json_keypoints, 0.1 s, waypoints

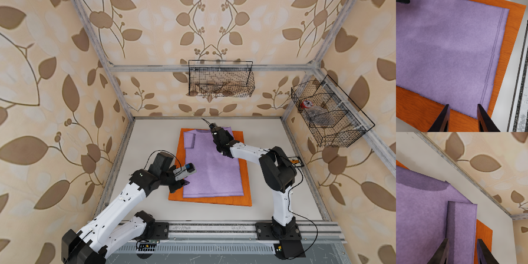R 494 -90 129, 85 -20 -50, 22 -72 65, 31. L 182 122 184, 26 -62 -74, -94 -34 -4, 31. Camera -124 60 913, 63 1 -78, 1 -100 -1
{"right": {"points": [392.4, -66.3, 188.9, 488.2, -71.3, 112.5, 499.4, -108.2, 145.9]}, "left": {"points": [150.8, 196.3, 273.2, 157.7, 113.5, 182.8, 205.9, 131.1, 185.0]}}

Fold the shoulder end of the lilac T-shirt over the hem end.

{"right": {"points": [389.0, -69.1, 223.1, 483.5, -65.2, 144.8, 495.9, -105.9, 175.3]}, "left": {"points": [133.2, 201.2, 250.7, 111.0, 115.5, 165.6, 162.3, 120.5, 162.9]}}
